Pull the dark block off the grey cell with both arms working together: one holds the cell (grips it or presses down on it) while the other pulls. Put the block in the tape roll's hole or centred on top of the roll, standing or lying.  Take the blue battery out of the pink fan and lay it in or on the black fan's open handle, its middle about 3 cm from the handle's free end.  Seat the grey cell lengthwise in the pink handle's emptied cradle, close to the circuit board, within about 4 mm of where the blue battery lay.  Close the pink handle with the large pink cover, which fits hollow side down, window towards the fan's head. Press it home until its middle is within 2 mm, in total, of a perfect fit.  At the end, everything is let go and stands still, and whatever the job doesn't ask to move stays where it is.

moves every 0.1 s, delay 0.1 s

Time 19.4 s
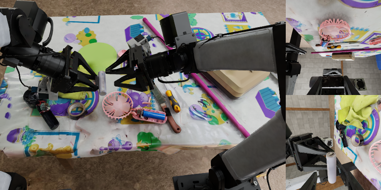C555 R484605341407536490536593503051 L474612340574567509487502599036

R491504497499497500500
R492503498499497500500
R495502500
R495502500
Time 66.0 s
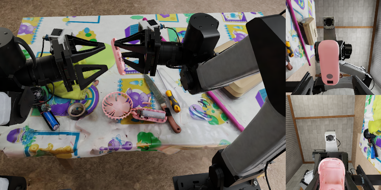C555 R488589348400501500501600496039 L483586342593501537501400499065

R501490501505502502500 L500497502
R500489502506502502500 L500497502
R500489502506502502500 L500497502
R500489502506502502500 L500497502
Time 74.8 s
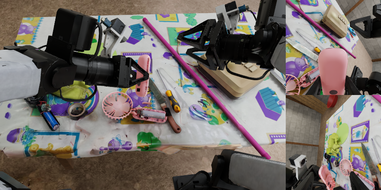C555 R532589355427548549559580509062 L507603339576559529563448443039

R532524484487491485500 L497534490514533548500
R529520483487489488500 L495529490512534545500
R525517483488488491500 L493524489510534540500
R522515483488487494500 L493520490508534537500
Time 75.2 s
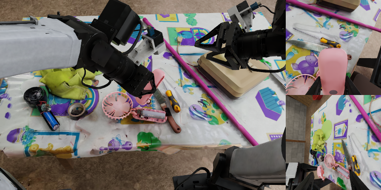C555 R545593355435564541572569508062 L512613337553583518555483418039

R518513483488488497500 L492517491506533534500
R515511484489488500500 L492514491504531531500
R512509484489489502500 L491512491503529527500
R510507485490489503500 L490510491501526525500
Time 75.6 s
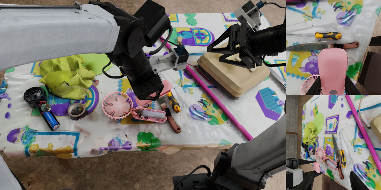C555 R552596355436571531576563513062 L513618335532594511529501404039

R509506486490490504500 L490508492500524522500
R508505486490491505500 L491506493499523521500
R504504486490493506500 L491506493499522520500
R501503486490495506500 L492506493499522519500
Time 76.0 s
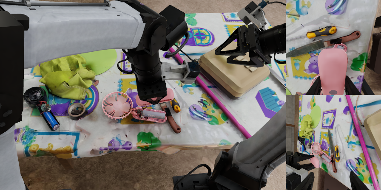C555 R558597355436573523577561519062 L514621335518598507507506400039

R496502487491497507500 L491508492498520517500
R495501488491499507500 L490511493498517516500
R494501489491500507500 L489515493498513513500
R494501490492501508500 L489519494498509511500
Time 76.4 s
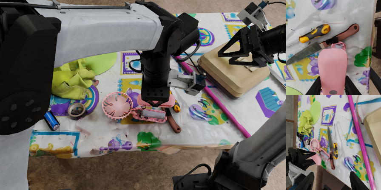C555 R558597354436574520577561521062 L514625334507600506489507401039

R494501491492502508500 L490520495498506508500
R494501491492502508500 L490523494498504506500
R494501491491502508500 L490520494497502505500
R494501491491502508500 L492516495498502505500
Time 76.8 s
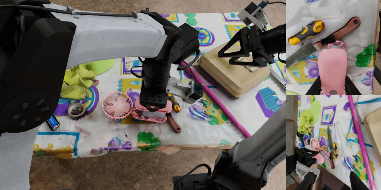C555 R558597354436574520577560522062 L512631333504600505486505401039

R494501491491502508500 L494509497498502504500
R494501491492502508500 L493506496498502504500
R494501491492502508500 L492505495497501504500
R494501492493502507500 L492505494497501505500
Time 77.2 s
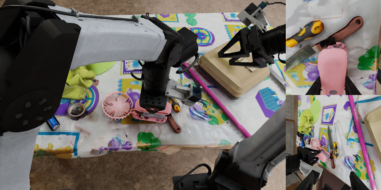C555 R558598353435574519576561520062 L513632333504600506485507401039

R494500493493501507500 L491505494497501505500
R494500493493501507500 L491505494497501505500
R494500493494501507500 L491505494497501505500
R494499493494501506500 L491505493497501505500
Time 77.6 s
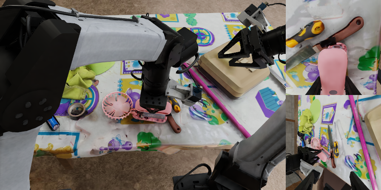C555 R558598353435574519576562520062 L513632334505600506485507401039

R494499494495501506500 L491505493497501505500
R494499494495502506500 L492504494497501504500
R494499494495502506500 L493504495497501504500
R494499494495501506500 L493503495497501504500
R494499494495502506500 L493504495497501504500
R494499494495502506500 L494503495497501504500
R494499494495502506500 L494502495498501503500
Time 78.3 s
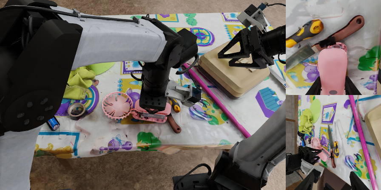C555 R558598353435574518576562520062 L513633333503600506485506401039

R494499494495501506500 L494502495498501503500
R494499494495501506500 L494501495498501503500
R495499494495502506500 L494501495498501503500
R495499495495502505500 L494501495498501503500
R495499495496501505500 L494501495498501503500
R495500495496501505500 L494501496498501503500
R495499496496501505500 L494501495498501503500
R495499496496501505500 L494500496498501503500
R495499496496501505500 L494501496498501503500
R495500496496501505500 L494501496498501503500
R495500496496501505500 L495501496498501503500
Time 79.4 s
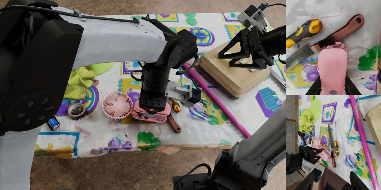C555 R558598352434573518575563519062 L513633333503600506484506401039

R496500496496501505500 L495501496498500503500
R496499497497501505500 L495500496498500503500
R496499497497501504500 L495500496498500503500
R496499498498501504500 L495501496498500503500
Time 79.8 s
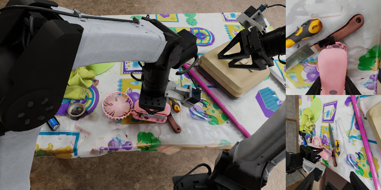C555 R558598352434573517575564518062 L512633333503600505484506401039

R496499498498501504500 L495500496498500503500
R496499498498501504500 L495500496498500502500
R496499498498501504500 L495501496498500502500
R496499498498501504500 L496501496498500502500
R497499498498501504500 L495501496498500502500
R498500498498501503500 L496500496498500502500
L496500496498500502500
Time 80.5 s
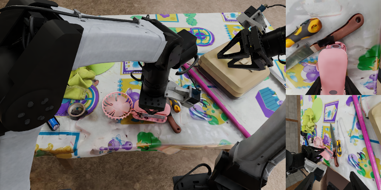C555 R557597352432571516573566517062 L512633333503600505484506401039

L496500496498500502500
L496500496498500502500
L495502496498500502500
L496504496
L496507497
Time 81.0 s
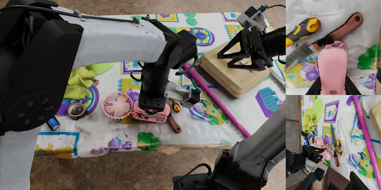C555 R557597352432571516573566516062 L512633333502600505484505401039

L497510497
L498511498
L499510500
L500509500
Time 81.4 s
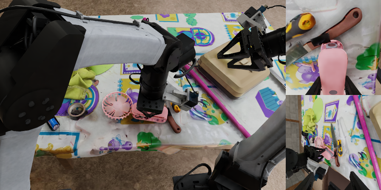C555 R557597351431571516573567516062 L511635332501600504484504401039

L501507501
L501505501
L500504501
L500503500
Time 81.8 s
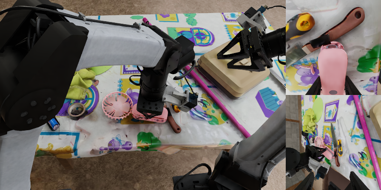C555 R557598351431571516573567516062 L511636332501600504484504401039

L500503500
L500502500
L500502500
L500502500
L500502500
L500502500
L500502500
L500502500
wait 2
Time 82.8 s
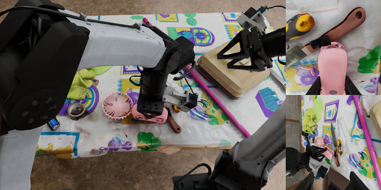C555 R557598351431571516573567516062 L511637332501600504484504401039

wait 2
L500501500
L500502500
L500504500
L500506500
L500506500
L500507501
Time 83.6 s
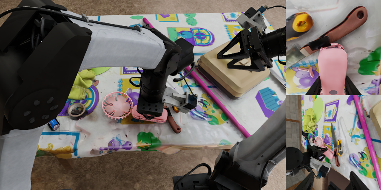C555 R557598351431571516573567516062 L511638332501600504484504401039

L500507500
L500508500
L499509500
L499511499
